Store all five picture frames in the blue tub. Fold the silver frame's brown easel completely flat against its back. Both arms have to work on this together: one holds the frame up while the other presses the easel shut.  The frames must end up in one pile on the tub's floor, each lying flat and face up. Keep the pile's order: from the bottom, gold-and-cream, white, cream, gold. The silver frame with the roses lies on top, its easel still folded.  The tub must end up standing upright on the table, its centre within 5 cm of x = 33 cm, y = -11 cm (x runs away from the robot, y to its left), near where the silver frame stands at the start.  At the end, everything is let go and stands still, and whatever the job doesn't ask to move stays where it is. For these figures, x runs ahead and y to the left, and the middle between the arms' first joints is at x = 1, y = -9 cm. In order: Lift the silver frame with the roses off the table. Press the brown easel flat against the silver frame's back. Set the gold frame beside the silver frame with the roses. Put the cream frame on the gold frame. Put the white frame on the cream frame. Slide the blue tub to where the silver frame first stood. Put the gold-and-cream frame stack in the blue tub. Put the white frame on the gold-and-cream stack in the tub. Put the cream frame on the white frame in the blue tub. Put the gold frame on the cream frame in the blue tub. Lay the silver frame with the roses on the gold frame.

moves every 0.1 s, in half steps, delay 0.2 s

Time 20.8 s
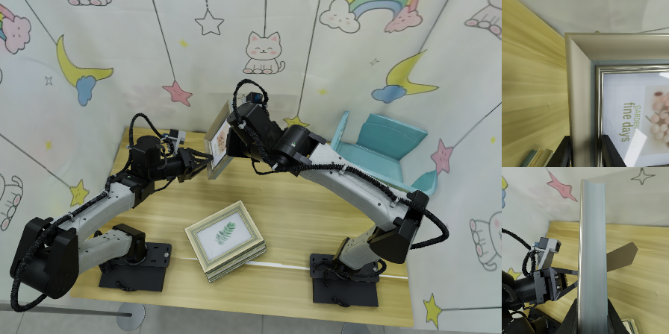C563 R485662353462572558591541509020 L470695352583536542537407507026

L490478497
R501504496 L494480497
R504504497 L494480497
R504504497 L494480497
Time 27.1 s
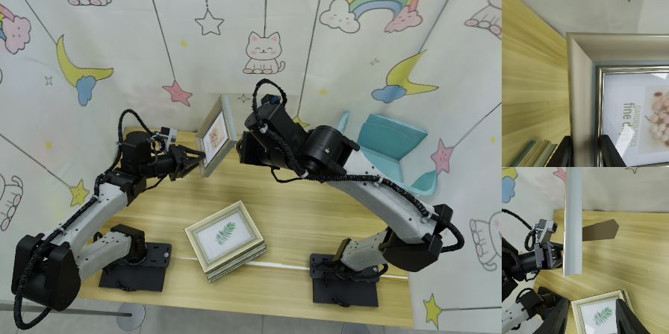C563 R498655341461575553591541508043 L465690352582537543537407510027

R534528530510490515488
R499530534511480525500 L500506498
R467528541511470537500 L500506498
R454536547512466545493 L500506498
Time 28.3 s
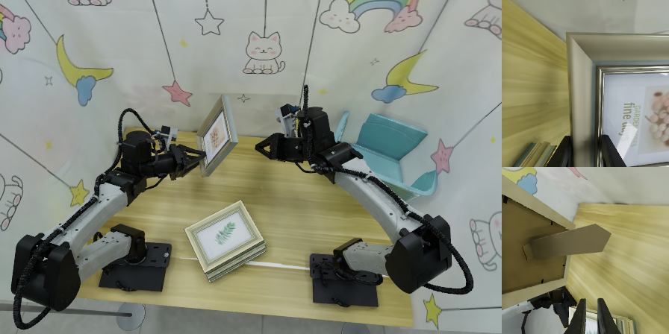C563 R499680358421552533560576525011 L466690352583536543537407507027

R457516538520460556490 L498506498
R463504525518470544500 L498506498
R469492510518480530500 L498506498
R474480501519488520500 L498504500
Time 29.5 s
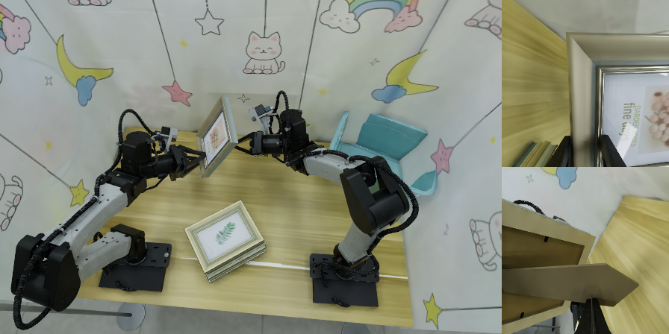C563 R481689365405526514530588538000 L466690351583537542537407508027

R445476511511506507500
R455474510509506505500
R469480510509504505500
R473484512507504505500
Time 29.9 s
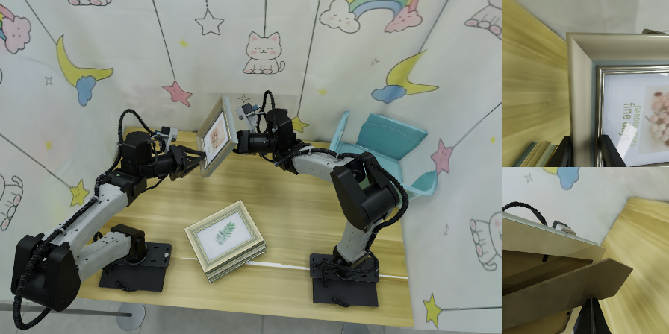C563 R473687365405526515530587539000 L466690351583537542537407508027

R475494509504504503500
R475496505
R472494504
R474492503
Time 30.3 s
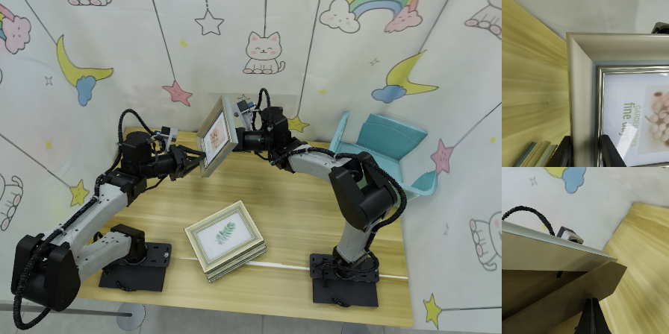C563 R470685365404525516529587540000 L466690351583537542537407508027

R474494503
R478496505
R480496503
R482494500504500503500
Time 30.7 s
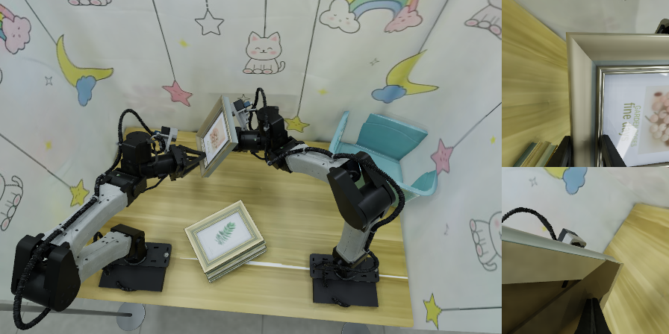C563 R468684366405525517530587540000 L466690351583537543537407508026

R484492500505500505500
R484492500505500505500
R484492500507500505500
R484492500507498505500
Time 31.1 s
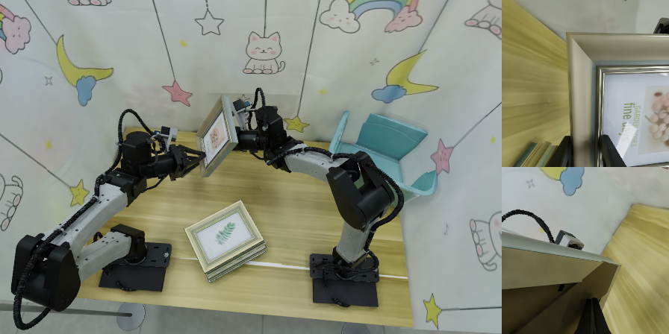C563 R467684366405526518531587539000 L466690351583537543537407508026

R484492498507498505500
R484492498507498505500
R484492498507498505500
R484492498507498505500
R484492498507498505500
R484492500507498505500
R484492500507498505500
R486490498507498505500
R488486498507498505500
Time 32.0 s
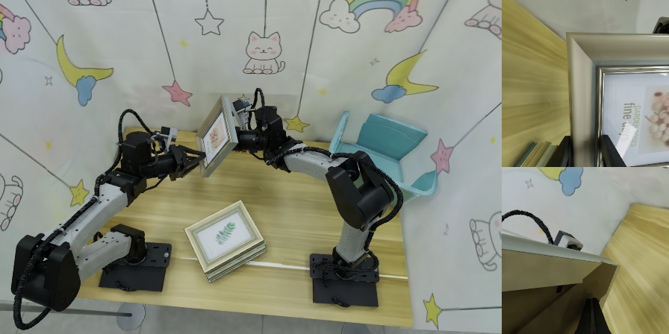C563 R467685366405527518531587538000 L466691351582537543537408508026

R488486498507498505500
R488486498507498505500
R518492500507498507500
R547500502507498507500
R573508502507498505500
R572510498507498505500
R586498494513496494514 L480508501504508514490
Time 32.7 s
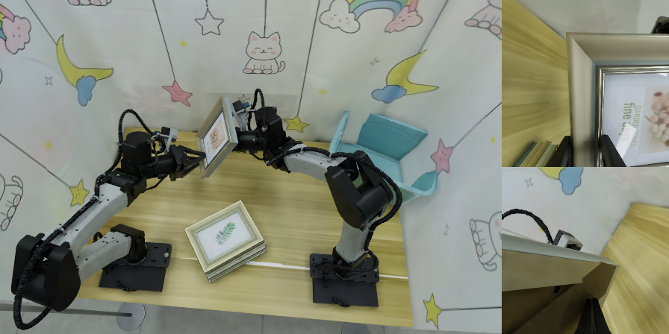C563 R469687366405526516531587538000 L466691351583537542537407509026

R589484484520490487507 L458518502506516527490
R574480480518490487500 L460514501507516525490
R577492473517488476500 L455512496512524531490
R576506468513484464505 L454520486513532535490
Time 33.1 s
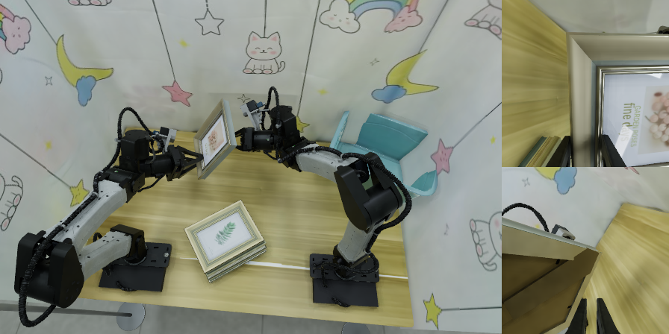C563 R480685368406528518534583544005 L461693353581544540544411509027

R586504466516482453509 L442526486512536541490
R594490467520482451508 L435530483512538545490
R598492461519480449508 L436534472512542545490
R601504454517482445506 L435536468510544545490
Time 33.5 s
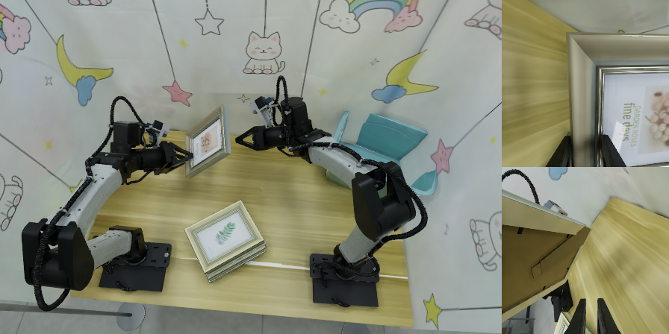C563 R489684366411543516544572553013 L453696354576556533560420498027

R605514454514484442508 L431538469508542547490
R606514451514484442506 L429540469507542550490
R609508453514484442508 L429538469505542550490
R609502453514484442506 L427538469503540550490
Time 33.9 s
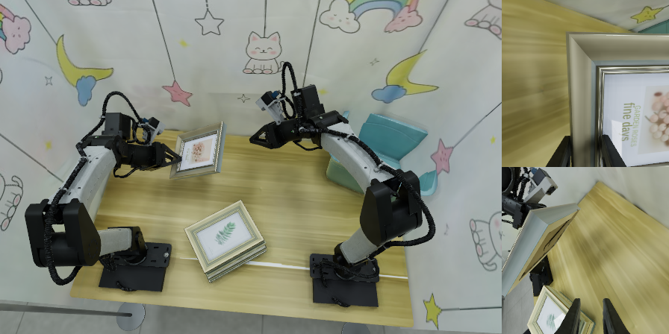C563 R500683363423562515555553564023 L442701354568569525574435482027

R611498453514484442508 L425538470501540550490
R611498453514484442506 L423538468501538550490
R611496453514484442508 L423538468499538551490
R611496455514486442506 L423538468499538551490
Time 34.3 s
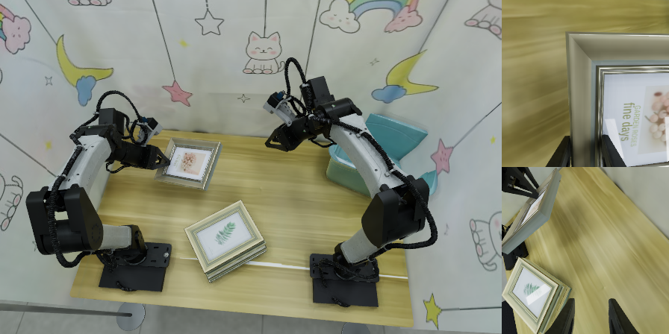C563 R511682360438576517560533572032 L433706354556580521581453467027

R611494455515486444508 L423538470497538551490
R613494456515486444506 L425540470497536551490
R610492459515486446508 L425552470493528539490
R606492460515488446506 L424564472492520529490
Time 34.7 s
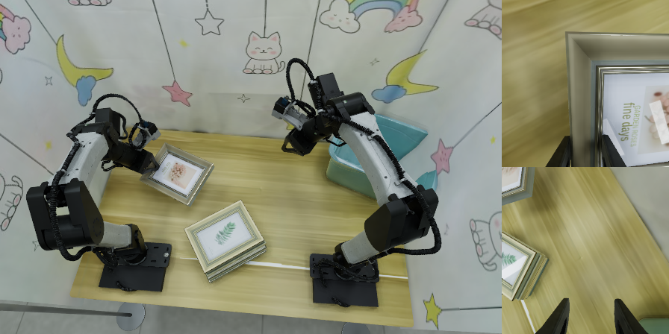C563 R525681356460589522560507580044 L422712353536591518583477449027

R588494464510490456500 L435564470489512520490
R584496466509492458506 L446574471488510514490
R585498468509492458505 L452578474491510509490
R581500471507494461500 L454578476491508505490
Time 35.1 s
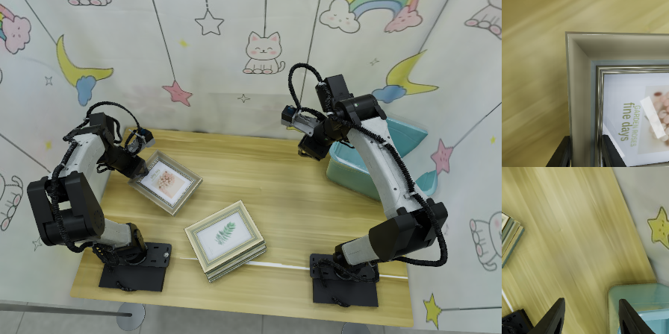C563 R535680353477593529553487584051 L412719352528595516582485444026

R594508463502496469500 L469564476491506505490
R605518458495500478500 L485546478493506505490
R617528452490502483500 L497536476492506503490
R610536449486498488500 L498536472488504504490
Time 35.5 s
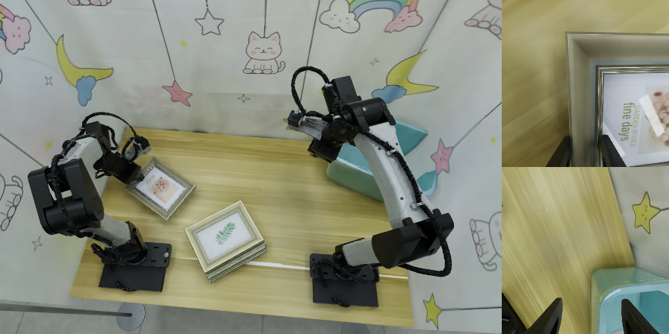C563 R546679353488593535549475583054 L406728353526595517581488443026

R602542446485494492500 L500538470486504502490
R595544443483492494500 L500538468486502502490
R563538447484492500500 L500532468486502502490
R556534448486490502500 L499524466486502502490
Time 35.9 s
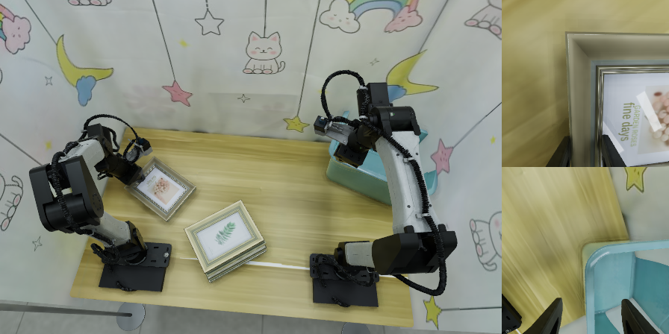C563 R564682350496594534551473582054 L406732353526595518581489442026

R558538448484490504500 L500518468486502502490
R569540444485492506500 L501516466486502500490
R552536451487492506500 L501518462484502500490
R536534455487490508500 L503518461484502500490
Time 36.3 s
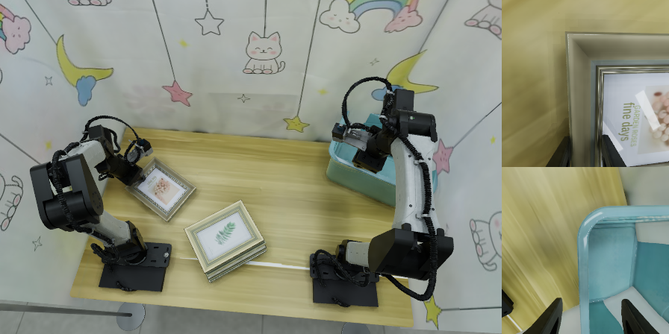C563 R577685347497595532550474583054 L406733354526595519581490442026

R527534458487490508500 L503518461482500500490
R527534458485494510500 L503518461482500500490
R523536461485496510500 L503516461484500500490
R513536464485496512500 L503516461484500500490
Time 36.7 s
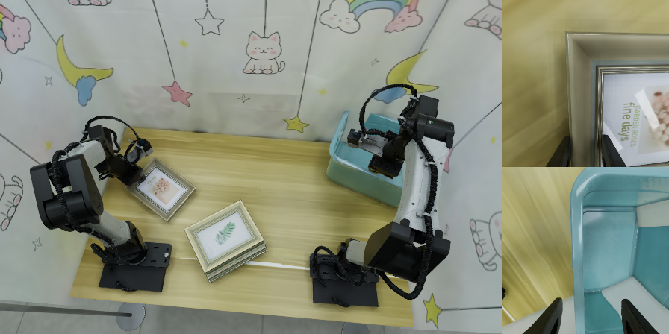C563 R584686345498595531548473584054 L406733354526595519581490442026

R507534465485496512500 L503516461484500500490
R504534467485496512500 L503516461484500500490
R504532467485498512500 L503514461484500500490
R504534467485498512500 L503514461484500500490
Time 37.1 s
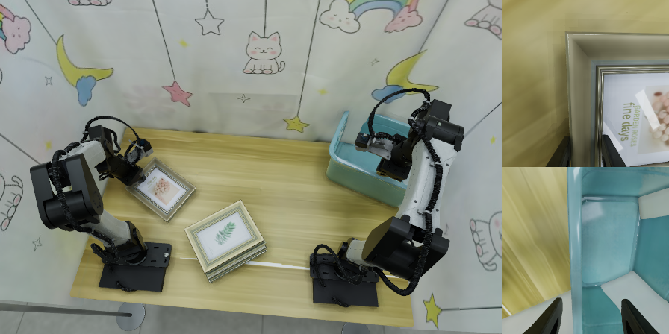C563 R588687343498595531547474584054 L406733354526595519581490442026

R504532467486500514500 L503514461484500500490
R498532470486500514500 L503514461484500500490
R492530471488500514500 L503514461484500500490
R486526472488500514500 L501512466484500500490
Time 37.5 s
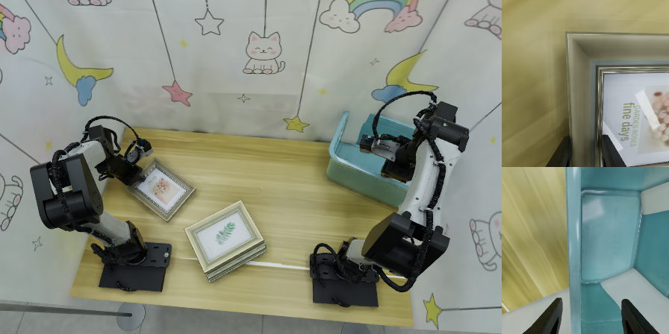C563 R592689342498596529546475585054 L406733354526595519581490442026

R486526472488502514500 L502508471486500500490
R486526472488502514500 L501506478490500499490
R486526472488502514500 L501506480490500499490
R486526472488502514500 L502504482492500499490
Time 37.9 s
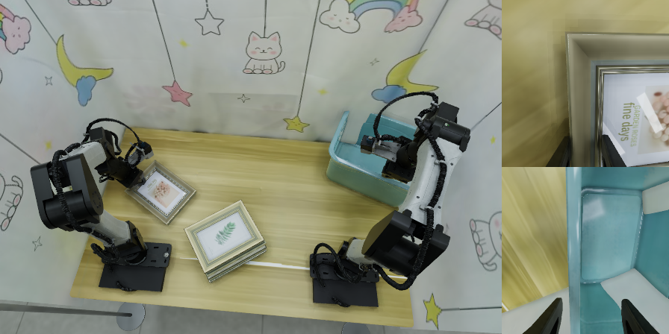C563 R592689342498596529545475586054 L406734352525596516581489442026

R486526472488502514500 L504504481492500499490
R486526472488502514500 L504504481492500497490
R487520476489502512500 L504504481492500497490
R487512482491500507500 L504504483492500497490
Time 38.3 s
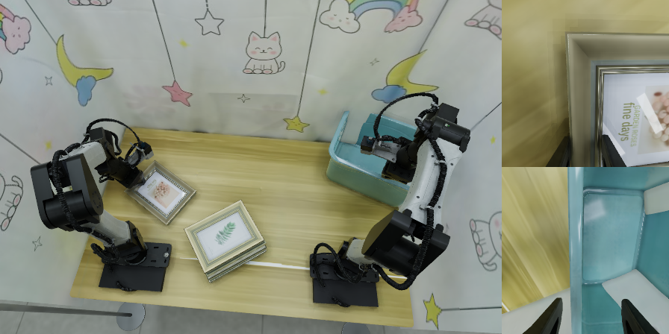C563 R592690341496596528546477586054 L406734352525596516581489442026

R490506487495500505500 L504504483492502497490
R493504491 L504504483492502497490
R495504491 L504504483492502497490
R495504491 L504502483492500499490
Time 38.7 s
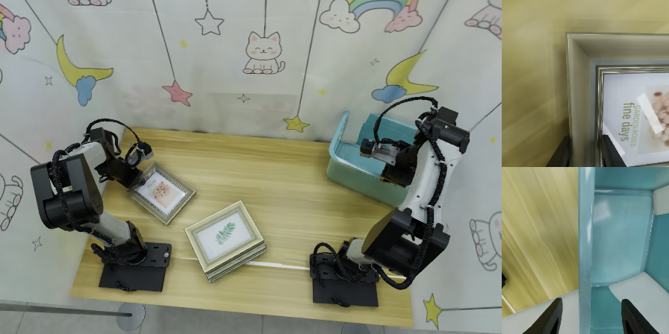C563 R591691340494596526547480586054 L406734351525596516581489442026

R495504491 L504502483492500499490
R495504491 L502502486494500499490
R495504491 L502502488
R495504491 L503502490
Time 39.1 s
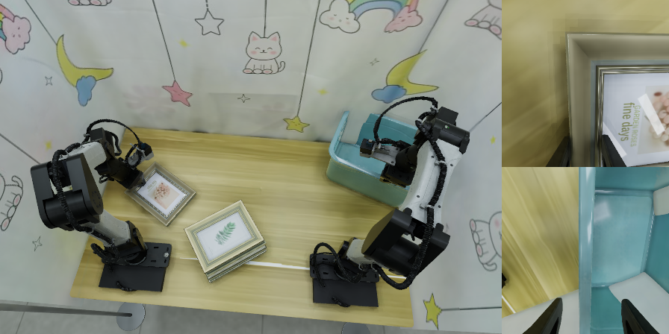C563 R591691340494596526547480586054 L406735351525596515580488442026

R495504493 L503502490
R497502494 L503502490
R497500496 L503502490
L503502490
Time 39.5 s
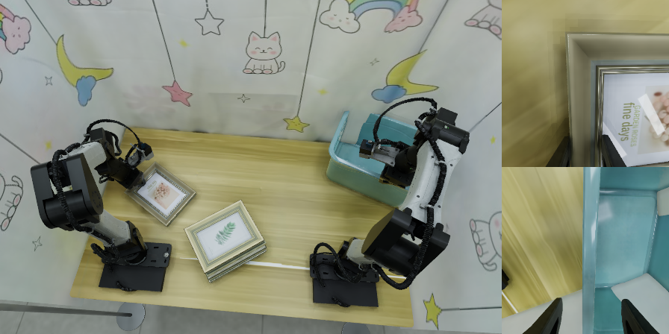C563 R590692339493597525547481586054 L406735351525596514580488442026

L503502490
L501502492
L501502494
L499502496
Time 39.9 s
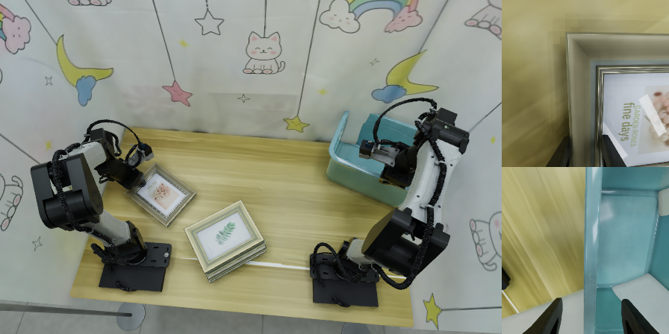C563 R590692339493597524547482586054 L406735350525596513580487442026

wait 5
L500498498498500500514
L500496498498500500512
L500492500500500500511
L499490504
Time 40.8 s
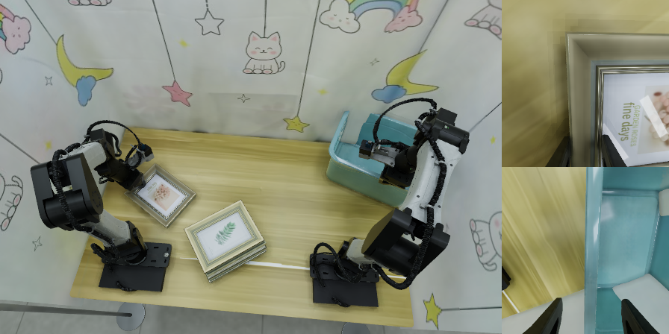C563 R590692339493597524547482586054 L406735349526596512580485442037

L501452506
L503414508
L527404502508518501500
L548412496512534502500
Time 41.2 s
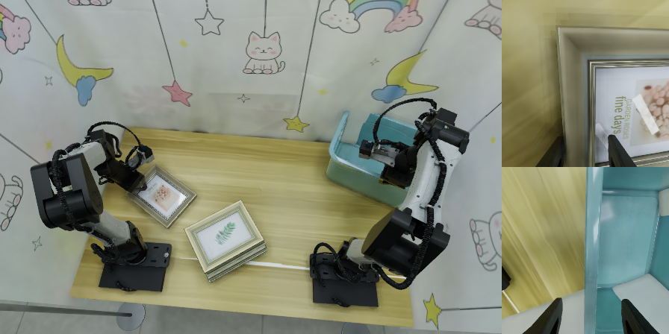C563 R590692339493597524547482586054 L407732347527596509580483443037

L573438476508546501500
L583452469506552499500
L556464482506536499500
L556462484510536499500
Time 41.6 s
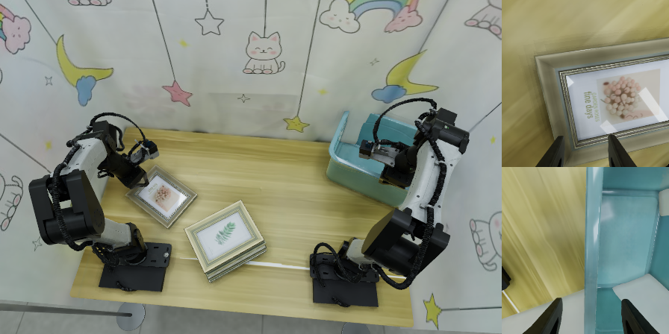C563 R590692339493597524547482586054 L415722345527596507568486428037

L562460484512540498500
L580454481514550498500
L584450479514552498500
L582450481514552498505
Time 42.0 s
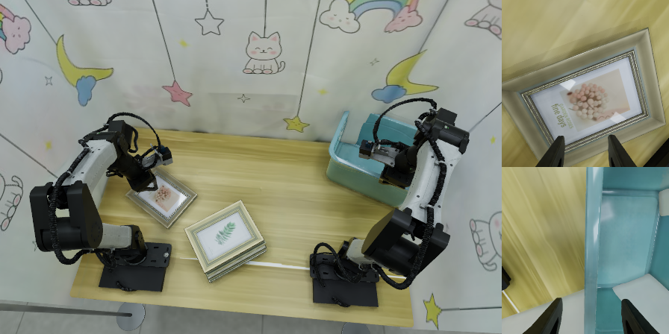C563 R590692339493597524547482586054 L424719341528596501551486415037

L582448483516550496505
L558456494514534496500
L557456492514534496500
L563454491514538496500
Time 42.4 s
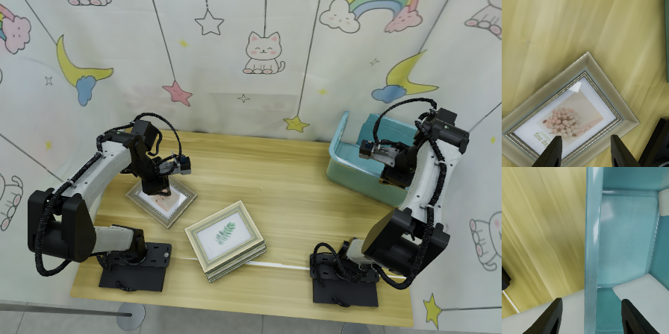C563 R590692339493597524547482586054 L434715337528596496528487405042

L583450485516548496500
L586450482516550496500
L584452481514550496500
L582456483512550496500
